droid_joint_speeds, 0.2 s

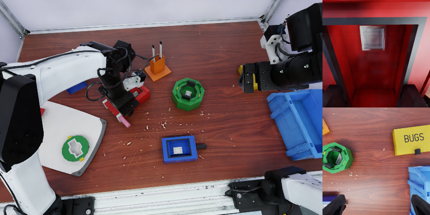R joints 5 66 67 -64 3 6, 271 -282 203, 45 0 -89, -1 -100 0, 95. L joints -29 116 84 -58 1 21, 325 122 27, -1 0 -100, -77 -64 1, 96. Camera 10 11 617, 44 -5 -90, -9 -100 0

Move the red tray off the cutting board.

[0.00, 0.00, 0.00, 0.00, 0.00, 0.00, 0.01, 0.01, 0.00, 0.01, -0.01, 0.00, 0.01, 0.00]
